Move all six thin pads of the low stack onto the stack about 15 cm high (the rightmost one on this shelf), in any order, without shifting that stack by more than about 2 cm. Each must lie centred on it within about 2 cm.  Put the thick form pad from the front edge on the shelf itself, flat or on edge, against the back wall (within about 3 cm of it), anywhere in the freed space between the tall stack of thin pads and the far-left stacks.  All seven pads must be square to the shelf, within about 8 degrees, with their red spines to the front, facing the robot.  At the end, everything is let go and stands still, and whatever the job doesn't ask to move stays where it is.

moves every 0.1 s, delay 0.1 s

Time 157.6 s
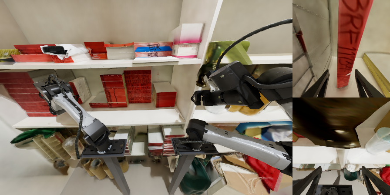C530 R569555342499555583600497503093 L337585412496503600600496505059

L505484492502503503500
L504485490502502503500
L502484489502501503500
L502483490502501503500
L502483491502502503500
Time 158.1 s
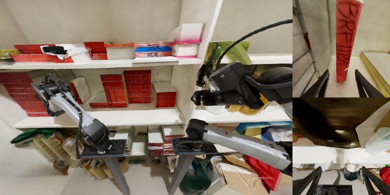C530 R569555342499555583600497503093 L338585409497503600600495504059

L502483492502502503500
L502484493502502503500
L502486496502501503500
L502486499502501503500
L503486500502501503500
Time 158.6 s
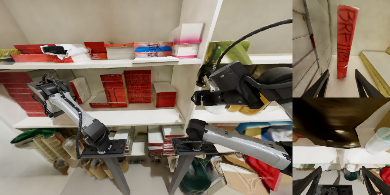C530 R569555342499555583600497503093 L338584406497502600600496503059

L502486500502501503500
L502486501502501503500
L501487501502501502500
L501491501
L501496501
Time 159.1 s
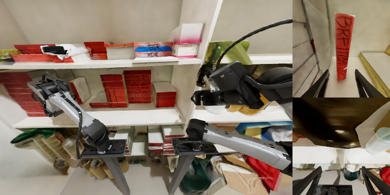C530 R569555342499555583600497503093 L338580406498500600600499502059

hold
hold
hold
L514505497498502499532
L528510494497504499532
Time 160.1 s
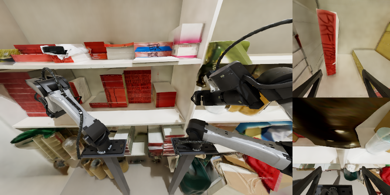C530 R569555342499555583600497503093 L350583401504506600600495496091

L525526491491512493500
L516527491491512491500
L508524491491512488500
L501520491492511488500
L498518488493509486500
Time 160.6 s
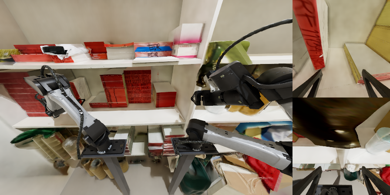C530 R569555342499555583600497503093 L355588400518513597598487483091

L500522486493508484500
L505527485493507481500
L509530484492507480500
L515529483492506479500
L519525482492505480500
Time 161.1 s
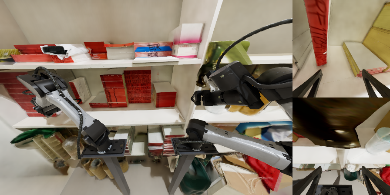C530 R569555342499555583600497503093 L352588396525517595595477479091

L528522480491505480500
L533521479491506481500
L539520480489508481500
L544519480487509481500
L549518483484511481500
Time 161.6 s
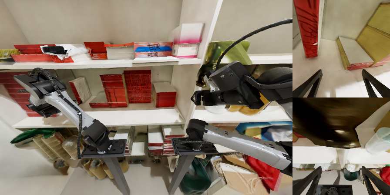C530 R569555342499555583600497503093 L360590391535522591589462475091

L552517487481514481500
L545516499479516482500
L539517510477518483500
L529518515479515485500
L521518512482510486500
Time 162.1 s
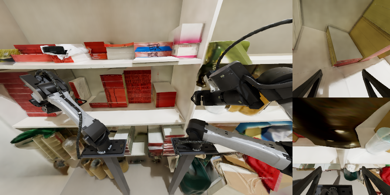C530 R569555342499555583600497503093 L370591394552534579581449469091

L515518507484506487500
L510518503486503487500
L508518502488502488500
L510517502488501488500
L509517503489501489500
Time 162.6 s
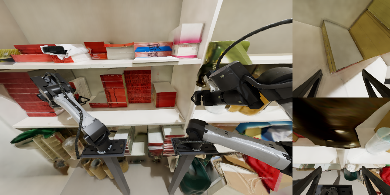C530 R569555342499555583600497503093 L371592399556540572578445470091

L508517504490501489500
L507517504490502490500
L506517502491501491500
L507516498492501491500
L508516495493500490500
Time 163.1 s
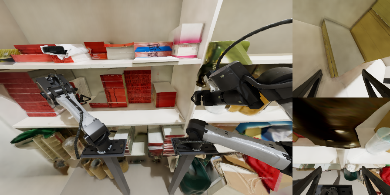C530 R569555342499555583600497503093 L371592402558542570577443471091

L508516494493501491500
L508516494494501491500
L508516495494500491500
L507515495495500492500
L505509495496500494500
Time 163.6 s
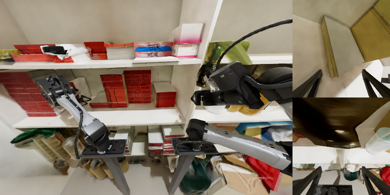C530 R569555342499555583600497503093 L372595402560541568574438473091

L504502496497500496500
L502498497
L500497499
L499498500
L499498500
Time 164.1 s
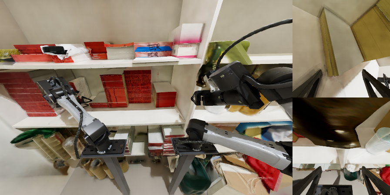C530 R569555342499555583600497503093 L374597401562541567571434475091

L499498500
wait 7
L505506501
L511514501499501501500
L518513502498501499500
L522506504497501499500
L525507501494501495500
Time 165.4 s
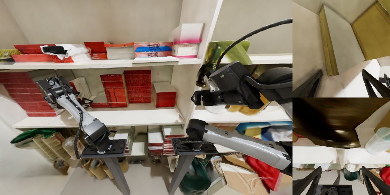C530 R569555342499555583600497503093 L376599400561541568571434475091

L527507498491502492500
L526508495490502491500
L531509491487502489500
L543509487485503486500
L552509485483504484500
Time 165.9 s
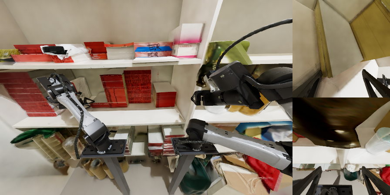C530 R569555342499555583600497503093 L380598399562541567570432477091

L548510479483504484500
L545510471480505481500
L545509465478505479500
L545507460477505478500
L544505457477505477500
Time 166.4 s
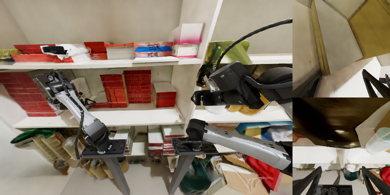C530 R569555342499555583600497503093 L382599396560542568573436475092

L543504456477506477500
L544505460477506476500
L539506468480506480500
L525508478486505488500
L518510485489504492500
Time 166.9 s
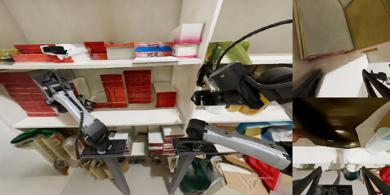C530 R569555342499555583600497503093 L391598386569540560560422483091

L514510489491504495500
L512510491493503496500
L501510503499502501500
L491509514504500506500
L486508518506500508500
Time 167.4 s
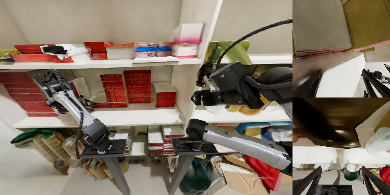C530 R569555342499555583600497503093 L392598386570540559559421484091

L477505519510498511500
L475502518512498511500
L476499515512497510500
L480497514512497508500
L476491510510497505500
